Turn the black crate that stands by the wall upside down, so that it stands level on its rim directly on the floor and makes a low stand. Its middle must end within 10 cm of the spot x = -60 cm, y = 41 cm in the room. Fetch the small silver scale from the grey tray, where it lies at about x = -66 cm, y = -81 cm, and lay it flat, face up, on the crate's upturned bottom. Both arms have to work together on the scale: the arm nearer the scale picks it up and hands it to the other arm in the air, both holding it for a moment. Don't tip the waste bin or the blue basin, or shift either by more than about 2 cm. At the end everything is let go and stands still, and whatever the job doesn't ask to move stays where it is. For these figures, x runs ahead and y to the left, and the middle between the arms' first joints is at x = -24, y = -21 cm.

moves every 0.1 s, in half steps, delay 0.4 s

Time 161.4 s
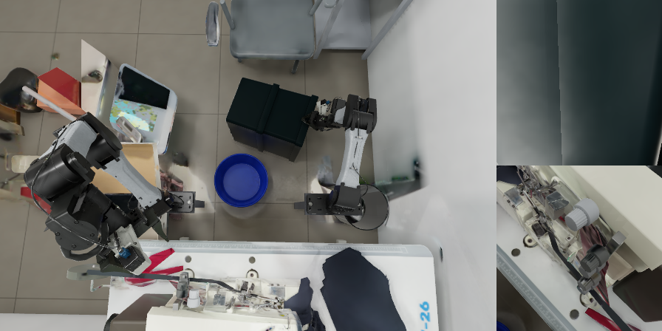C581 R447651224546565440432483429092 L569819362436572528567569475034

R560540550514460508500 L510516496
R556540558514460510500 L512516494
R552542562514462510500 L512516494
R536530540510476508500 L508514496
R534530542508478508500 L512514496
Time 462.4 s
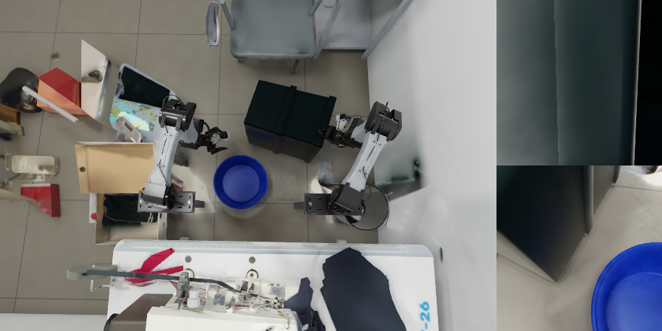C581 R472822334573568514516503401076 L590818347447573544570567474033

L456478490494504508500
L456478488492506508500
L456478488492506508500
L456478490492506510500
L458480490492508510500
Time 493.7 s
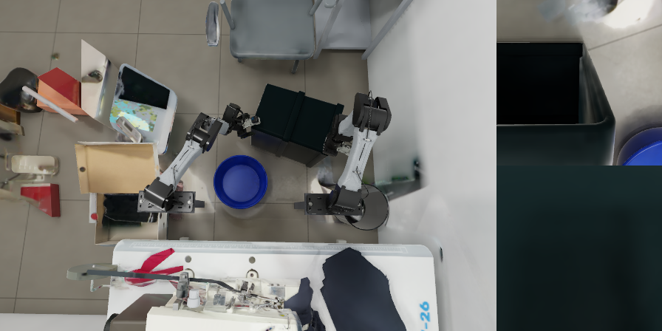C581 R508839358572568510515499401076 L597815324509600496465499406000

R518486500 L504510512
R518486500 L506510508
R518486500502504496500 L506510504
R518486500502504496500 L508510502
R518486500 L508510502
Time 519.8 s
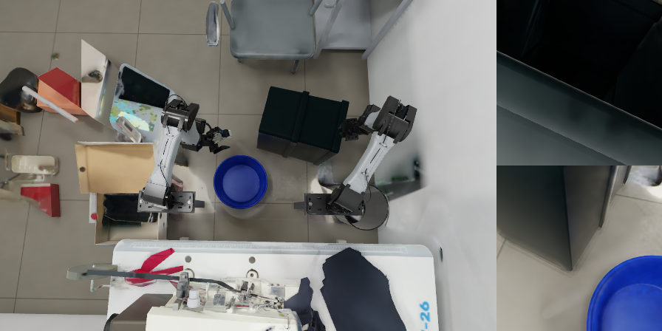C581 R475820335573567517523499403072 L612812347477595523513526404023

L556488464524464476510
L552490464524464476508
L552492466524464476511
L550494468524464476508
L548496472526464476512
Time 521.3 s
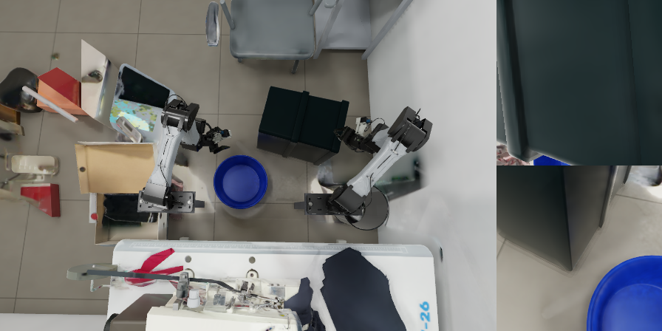C581 R475820335573567517523499403072 L607803339454574549572563471076

L540546472492504486500
L542544472490508488500
L544542472488510488500
L544544472488512488500
L544544470486512488500
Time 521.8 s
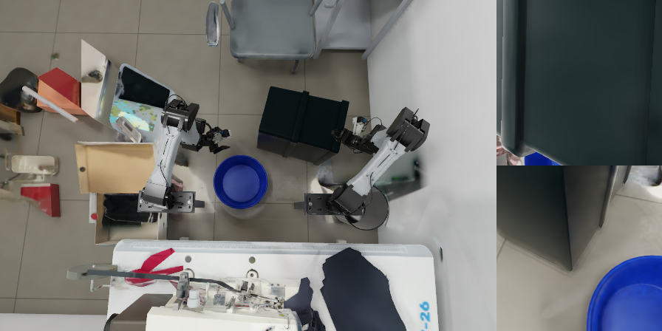C581 R475820335573567517523499403072 L605805339450571550575564484079

L538538472486510488500
L532526482490506488500
L520516490492504490500
L510510494494502494500
L504508494
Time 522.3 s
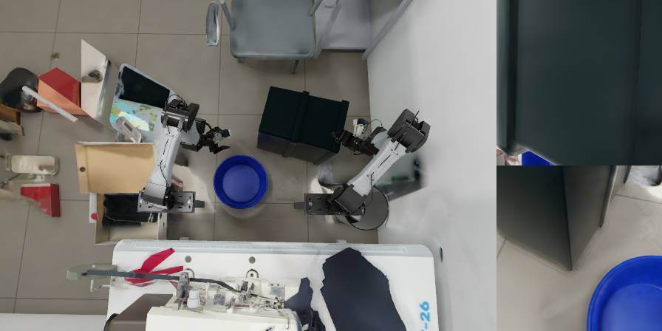C581 R475820335573567517523499403072 L607807337451572550575564482079

L500504496
hold
hold
hold
L510512496502500506500
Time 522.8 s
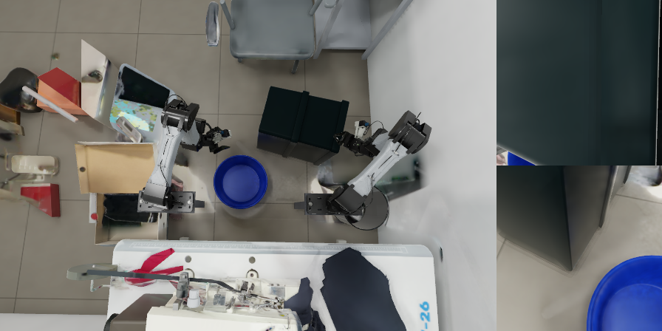C581 R475820335573567517523499403072 L610810336456576548578559478079

L522524494502502510500
L522536498506502512500
L512536504508500510500
L492530516508496508500
L480520520506496506500
L476514522504496506500
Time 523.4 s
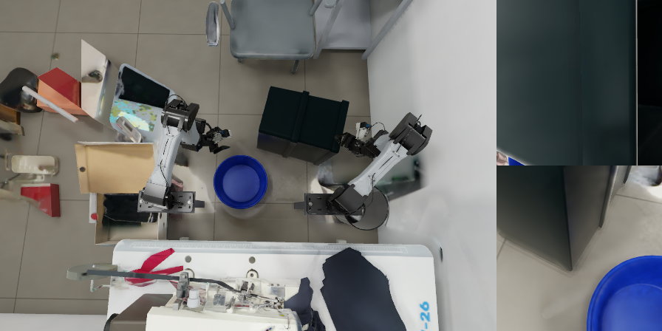C581 R475820335573567517523499403072 L613813335455576548576561475079

L478506520504498506500
L478504522504498504500
L478502522504500504500
L476504520
L474506520502500506500
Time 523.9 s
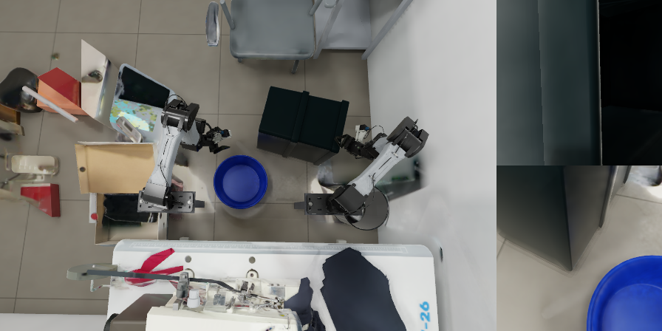C581 R475820335573567517523499403072 L614820335453574549574563476079

L476506518502498506500
L478504518
L482500518502498504494
L484498516502500504494
L486496512502500504488
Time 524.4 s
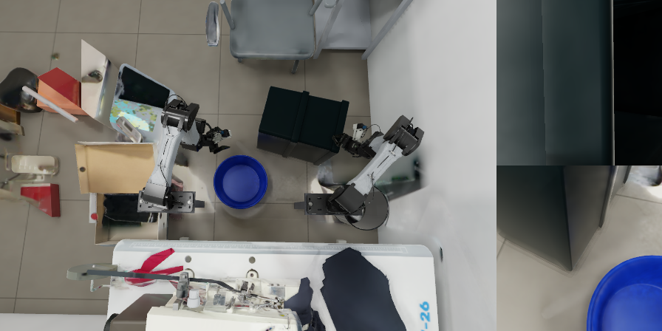C581 R475820335573567517523499403072 L612822337454573550574563477079

L488496510502500504488
L488496508502498504488
L486496508502498504488
L488496508502498504488
L492498506502500504488
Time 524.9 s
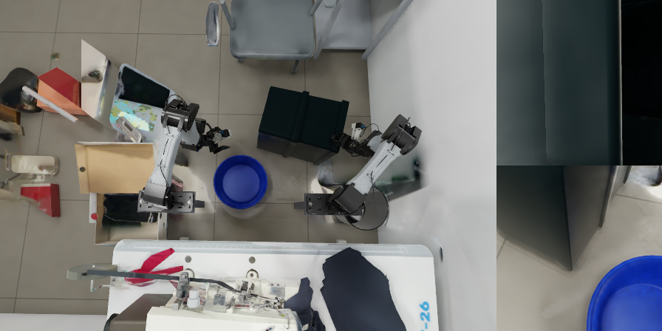C581 R475820335573567517523499403072 L611823339453573550574563477067

L498498504502500502488
L500500502500500500488
L504502500500500498488
L506504500498500496488
L512508498496500490488
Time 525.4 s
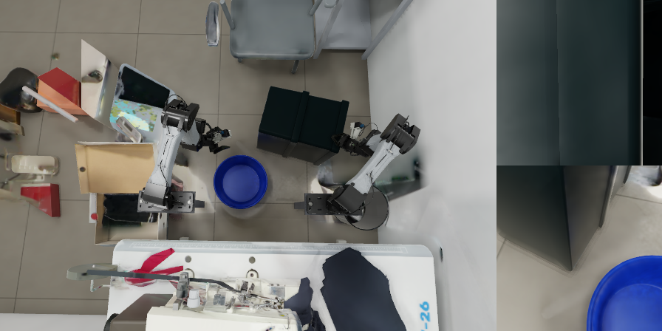C581 R475820335573567517523499403072 L609822339451572550573565478044

L516510498494500486488
L518512496494498486488
L520514494494500484488
L522514496494498484504
L520514494494498484500
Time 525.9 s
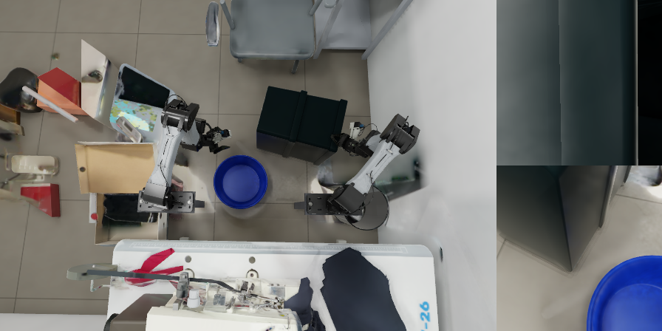C581 R475820335573567517523499403072 L606821340447566552568571479035

L520514496494500484500
L520514496494500484500
L520514494494500484500
L520514496494498484500
L520514494494498484500
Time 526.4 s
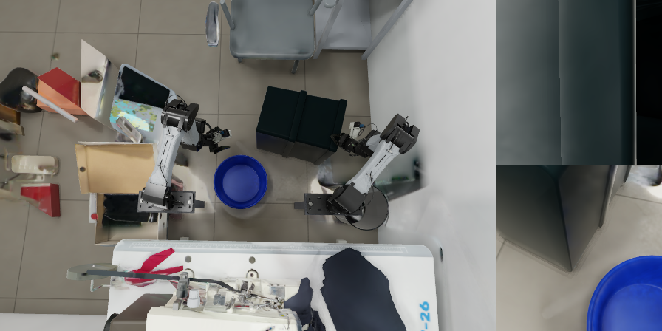C581 R475820335573567517523499403072 L606820340446566553567571479034

L520514496494500484500
L520514496494500484500
L520514494494500484500
L520514494494498484500
L520514494494498484500
L520514496494500484500
L520514496494500484500
L520514494494500484500
L512512504498494492500
L504510514502488498500
L506510518504484496500
L504512518506484496500
L502512516506482496500
L500512516506480496500
L498512516508480496500
L496514516508480496500
L494514516510480496500
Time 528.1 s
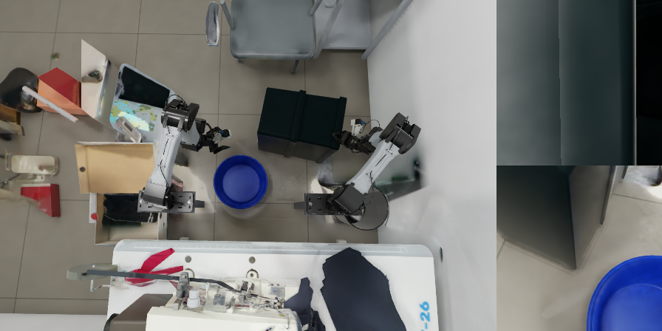C581 R475820335573567517523499403072 L608820343444566550568571483034

L492514516510480494500
L490514516510478494500
L488514518512476494500
L488514520512476494500
L486514520514476494500
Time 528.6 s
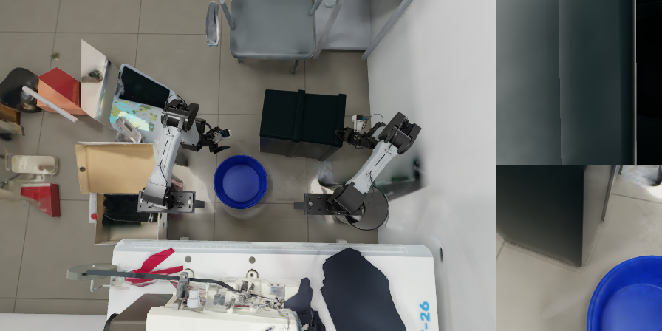C581 R475820335573567517523499403072 L611820346440567545570571488034

L484514520514474494500
L484514520516474494500
L482514520516474494500
L482516520516474494500
L482516522518472494500
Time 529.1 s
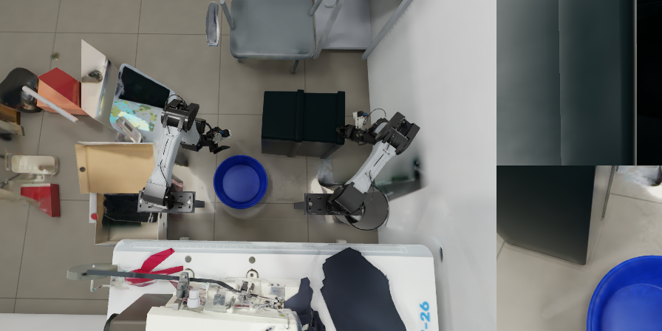C581 R475820335573567517523499403072 L613820350438567541571570493034

L480516522518472494500
L478516522520472494500
L478516522520472494500
L478516516520474494500
L478516516520474494500
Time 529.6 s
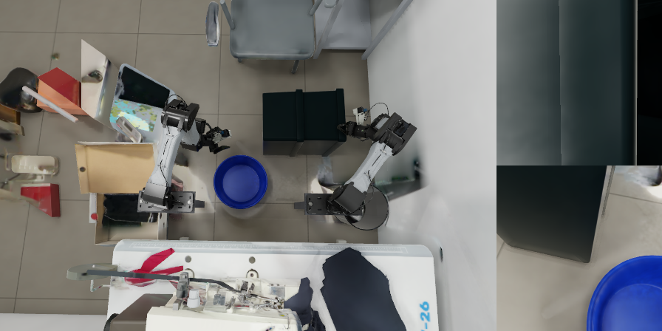C581 R475820335573567517523499403072 L615820353435567537571570497034

L480516516520474494500
L482516512520476494500
L482516514520478494500
L482516516522478494500
L482516514522480494500
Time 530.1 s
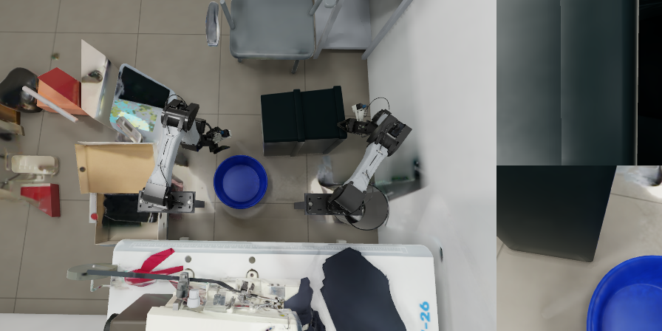C581 R475820335573567517523499403072 L615820357433566532571570503034

L482516510520482494500
L482516508520482494500
L480516508520482494500
L480516508520482494500
L480516508520482494500
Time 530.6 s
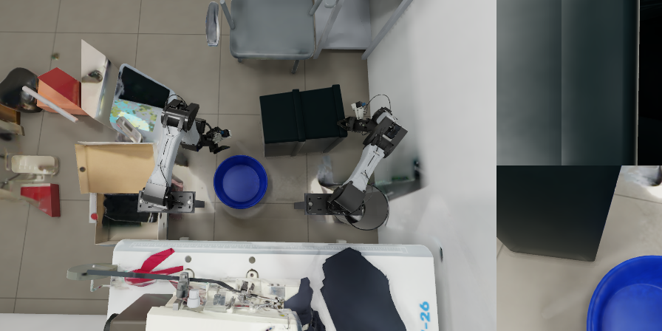C581 R475820335573567517523499403072 L615820358432566531571570506034

L482516506518484494500
L482516504518484494500
L484516504516484494500
L484516502514486494500
L486518500512486494500
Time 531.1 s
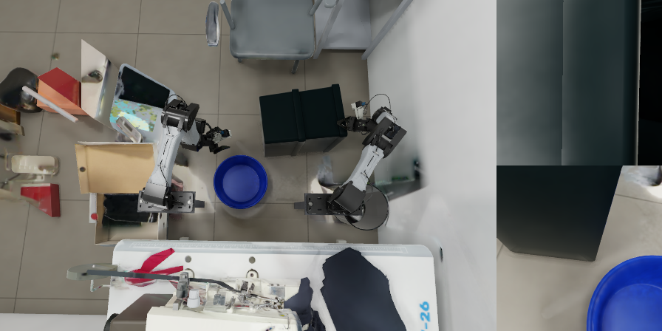C581 R475820335573567517523499403072 L615820359431566531571570508034

L488518496510488494500
L488518498510488494500
L488518496510488494500
L488518496510488494500
L488518496510488494500
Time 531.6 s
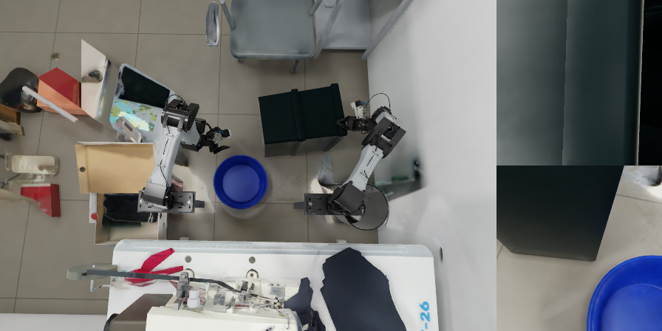C581 R475820335573567517523499403072 L614820360431565532570570511035

L488518496510488494500
L486506498506494496500
L484494502502500498500
L476490500502500496500
L472488498498498494500
L466486498496498494500
L460482496494496494500
L456480494496496496500
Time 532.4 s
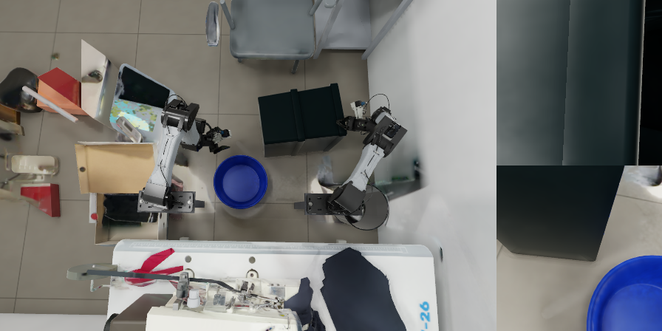C581 R475820335573567517523499403072 L614819360431564534571570512035

L450476498496494494500
L454478494496496496500
L460480490496500498500
L460482482496502500500
L458484478496506500500
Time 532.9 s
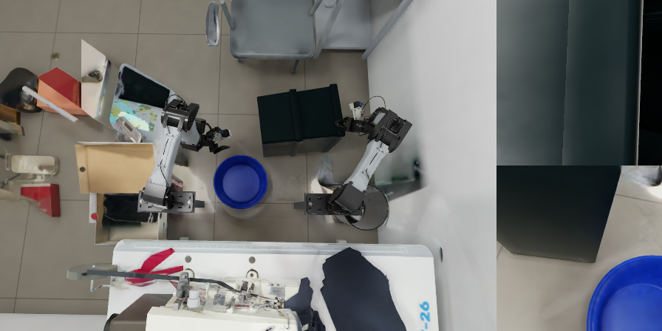C581 R475820335573567517523499403072 L611818358435567536574567510036

L462484478496506500500
L466482480494504502504
L470480482496502502500
L472476482496502502500
L472476480496504502500
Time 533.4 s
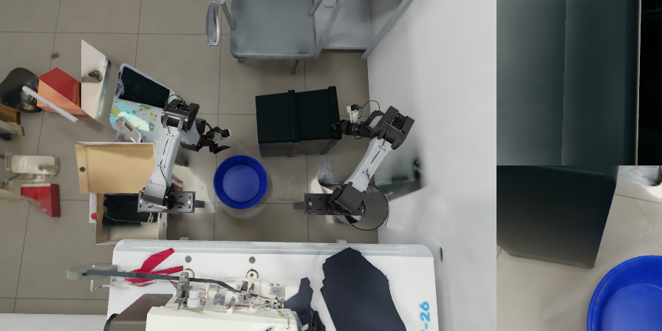C581 R475820335573567517523499403072 L607818355438569538575565505036

L472476478496504502500
L472476476496504504500
L474476476496504504500
L474476476496504504500
L474476476494504504500
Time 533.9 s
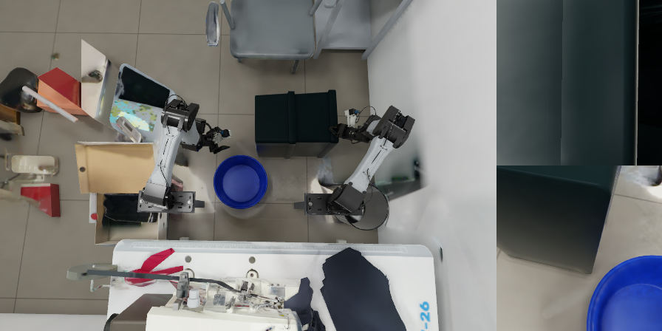C581 R475820335573567517523499403072 L604819350441570540576565499036

L474476474494504504500
L474476472494506506500
L474476472494506506500
L474476472496506506500
L478476480496504506500
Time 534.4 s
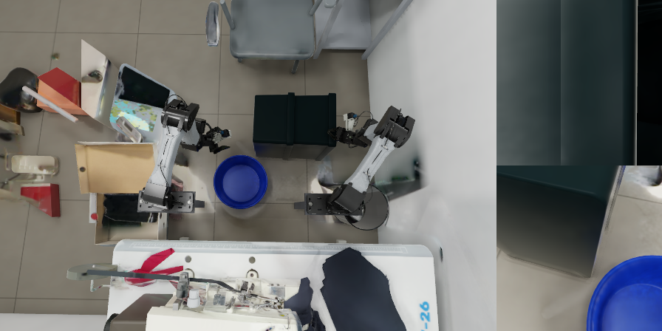C581 R475820335573567517523499403072 L602818346444571542577564495036

L478476482496504506500
L478476482496504506500
L478476480496504508500
L478476480494504508500
L478476480494504508500
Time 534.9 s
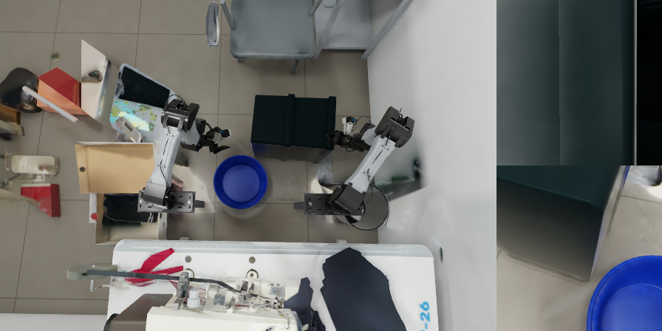C581 R475820335573567517523499403072 L600818342446572543577563490036

L478476478494506508500
L480476482496504508500
L482476488496502508500
L484476492496500508500
L486476492496500508500
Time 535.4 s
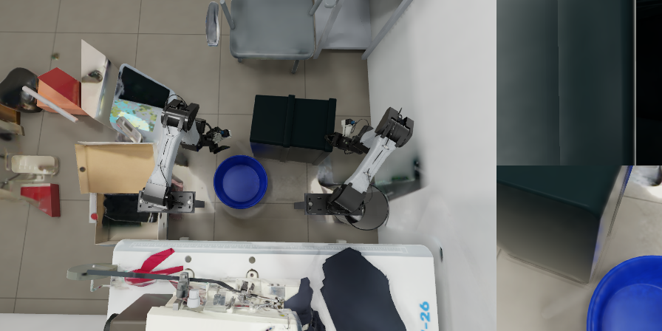C581 R475820335573567517523499403072 L598818339448573544577563487036

L486476492496500508500
L486476492496500508500
L488476496498500506500
L490476500498500506500
L494478506502502506500
L498482508504502508500
L498484510504502508500
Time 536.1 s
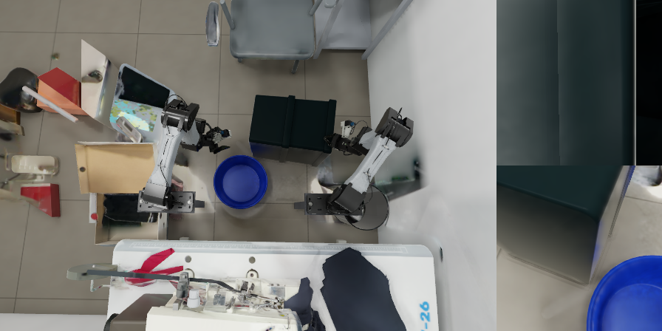C581 R475820335573567517523499403072 L597818337448573544577563485036

L500484512506502508500
L502486514506502506500
L502486514506502506500
L502486512506502506500
L502486512506502506500
L502488512504502506500
L502488512504502506500
L502490512506502504500
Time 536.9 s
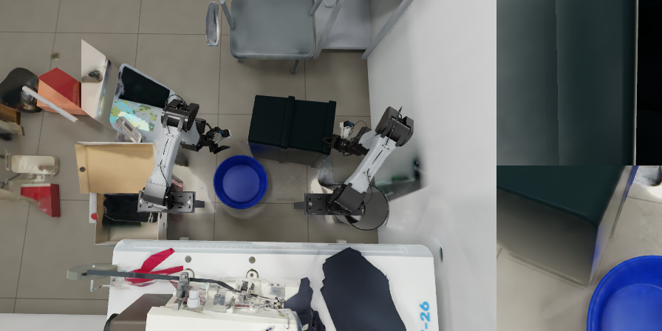C581 R475820335573567517523499403072 L596817336448575541577562484036

L502490512506502504500
L500490512506502504500
L500490512506502504500
L500492512504502504500
L500492510
